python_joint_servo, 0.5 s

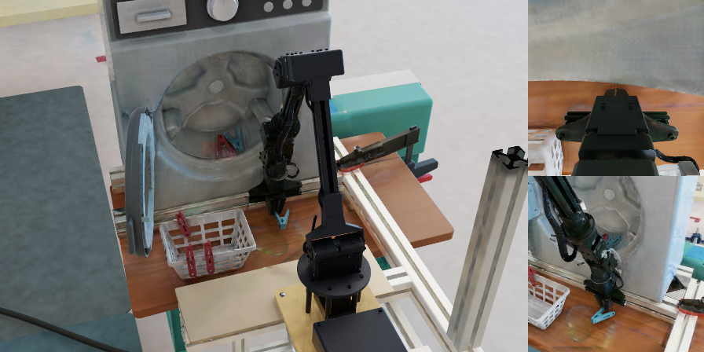R joints -1 29 33 -1 18 1, 306 -7 25, 16 0 -99, -3 -100 0, 2. Camera -645 296 915, 74 -22 -63, -29 -96 0
arm.servo_j([-0.025, 0.499, 0.581, -0.011, 0.310, 0.010])
arm.gripper.move(0.002)

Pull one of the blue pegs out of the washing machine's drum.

arm.servo_j([-0.019, 0.545, 0.570, -0.026, 0.276, 0.042])
arm.gripper.move(0.013)
